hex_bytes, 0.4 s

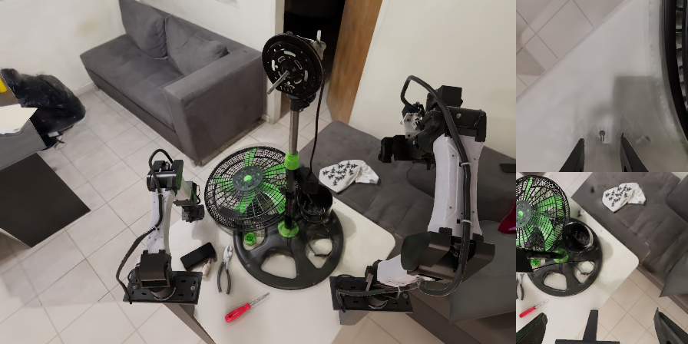R 367 569 507, 0 88 47, 100 1 -3, 92. L -327 1174 672, -3 98 18, 99 0 14, 29. Camera 1200, -2 78 63, 100 3 0

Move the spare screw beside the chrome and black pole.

8008008008008008000007E07FE877800800800B0F
